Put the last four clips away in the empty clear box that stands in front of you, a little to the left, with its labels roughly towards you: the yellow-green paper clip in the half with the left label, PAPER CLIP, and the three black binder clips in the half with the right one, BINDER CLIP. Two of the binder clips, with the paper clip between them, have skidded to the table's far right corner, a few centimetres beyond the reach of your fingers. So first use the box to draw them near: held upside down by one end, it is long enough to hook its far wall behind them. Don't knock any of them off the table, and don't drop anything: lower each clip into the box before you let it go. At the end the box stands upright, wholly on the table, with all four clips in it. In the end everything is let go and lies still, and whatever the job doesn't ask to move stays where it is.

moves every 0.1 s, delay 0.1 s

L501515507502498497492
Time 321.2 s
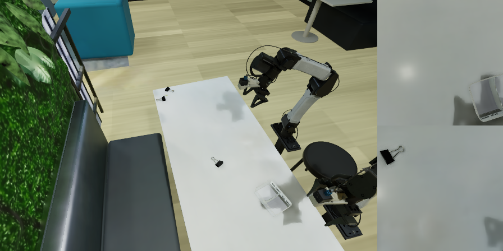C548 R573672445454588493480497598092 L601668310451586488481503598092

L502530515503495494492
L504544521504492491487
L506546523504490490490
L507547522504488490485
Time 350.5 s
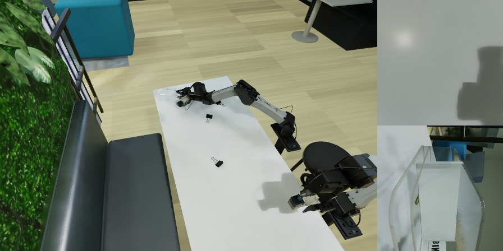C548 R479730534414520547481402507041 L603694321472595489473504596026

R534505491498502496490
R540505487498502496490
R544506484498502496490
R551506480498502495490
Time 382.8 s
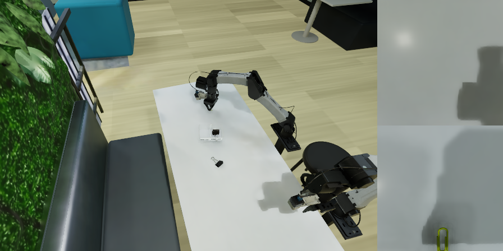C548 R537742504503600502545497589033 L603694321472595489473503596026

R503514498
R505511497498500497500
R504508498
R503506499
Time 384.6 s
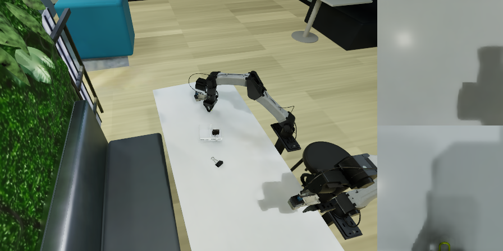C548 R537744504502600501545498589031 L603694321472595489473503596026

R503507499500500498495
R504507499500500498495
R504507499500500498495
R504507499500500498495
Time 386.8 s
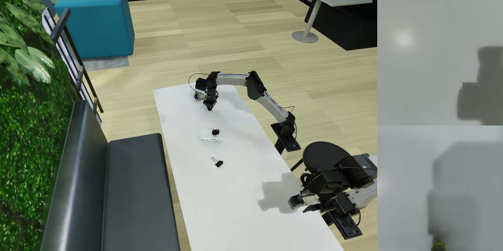C548 R538744503503600501545498589006 L603694321472595489473503596026

R500448501505500508500
R499429502507500512500
R495414499508502516500
R491404496510503519500
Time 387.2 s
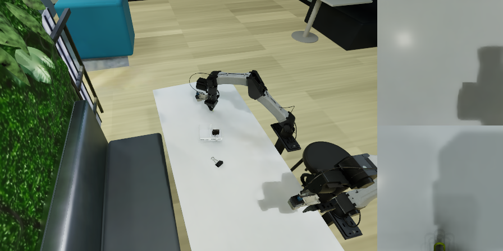C548 R539741502504600501545498589006 L603694321472595489473503596026

R486418476507511518500
R483438457503519515500
R482458438499526511500
R478468432497532510500
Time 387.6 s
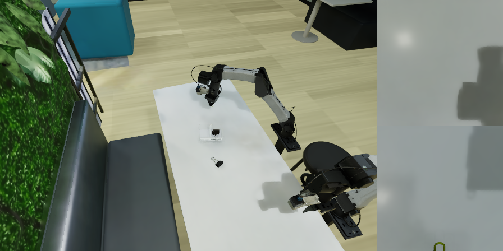C548 R536727493495600504552499585006 L603694321472595489473503596026

R478470433497536510500
R478469436497538510500
R479472439496539509500
R479475441496539508500
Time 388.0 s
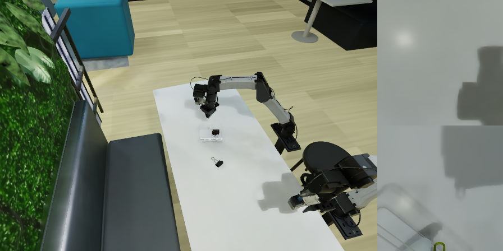C548 R530729467497600501573502568006 L603694321472595489473503596026

R478478448496536508500
R479482454496532507500
R486481474498524506500
R489477491499516507500
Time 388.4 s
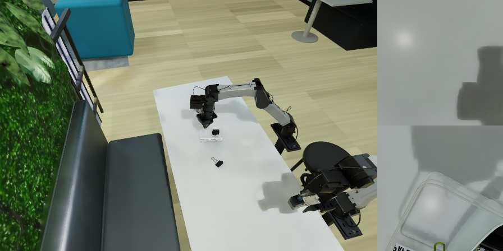C548 R525731446497600498591503542006 L603694321472595489473503596026

R491472502501510508500
R491471505501507508500
R491471505501505508500
R492473505502504508500
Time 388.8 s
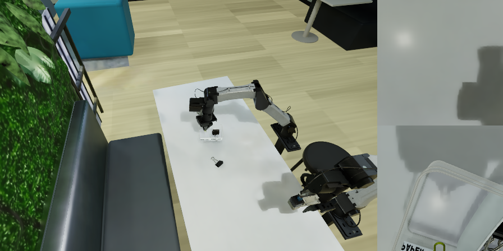C548 R524730445496600498593504536006 L603694321472595489473503596026

R494477504502503507500
R497480504502502505500
R498481504502501505500
R497482503501500505500
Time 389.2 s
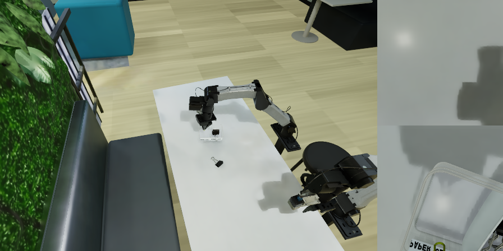C548 R523728446494600499594506534006 L603694321472595489473503596026

R499486502501500503500
R500493501
hold
R501502500
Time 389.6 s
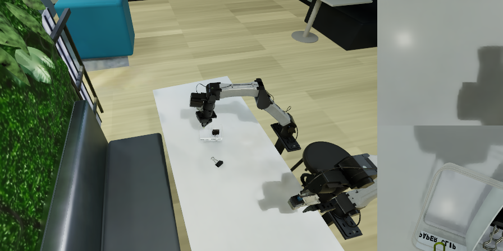C548 R522724446490599500594510534006 L603694321472595489473503596026

R500502500
R500502500
R500502500
R500504499
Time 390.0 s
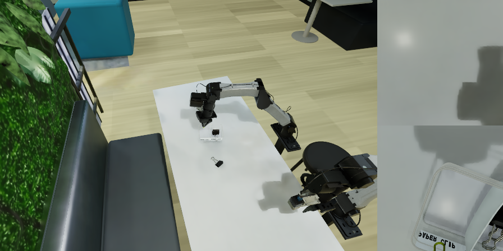C548 R522723446490599500594510534006 L603694321472595489473503596026

R501504499
R501504500
R501504500
R501503500
R502514500500499497490
R503525500500499495495
R505537499500499492496
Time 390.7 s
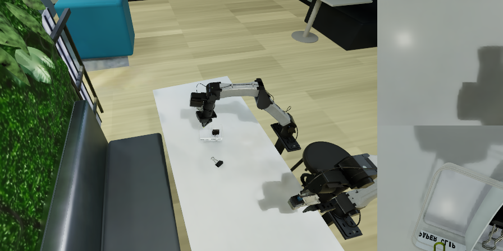C548 R522724446490600500594509534006 L603694321472595489473503596026

R505546499500500491496
R504551500500500490496
R505552500500500489496
R504545500500500490496
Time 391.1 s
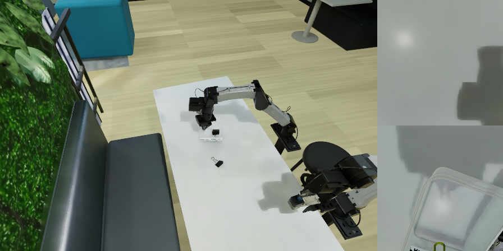C548 R523732446496600500594504534006 L603694321472595489473503596026

R503538500500500492496
R501526500500500495496
R499516501
R498510501500500499514
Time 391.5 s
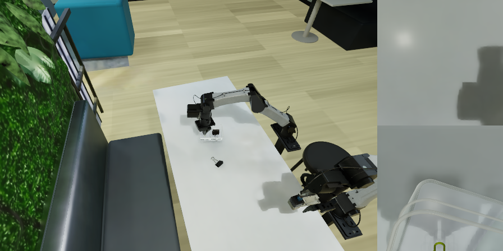C548 R525740446503600500594497534006 L603694321472595489473503596026

R498510500500500499511
R499510500500499499507
R499510500
R499510500
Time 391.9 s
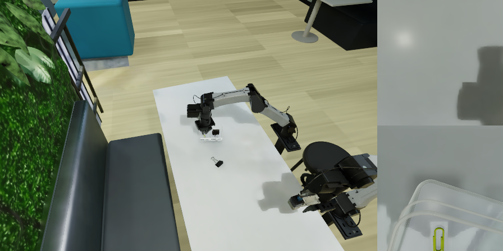C548 R524741446503600500594497534016 L603694321472595489473503596026

R499508500
R500496500500500501500
R499483500500500503500
R499473500500500505500
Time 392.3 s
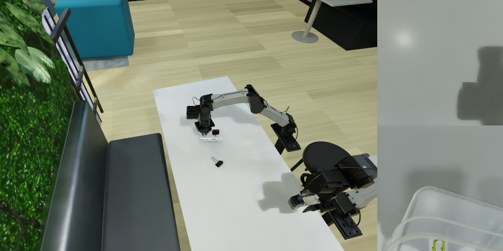C548 R525743446504600500594496534016 L603694321472595489473503596026

R499464500500500507500
R498450500500500511500
R499436500500500513500
R504436490500498513509
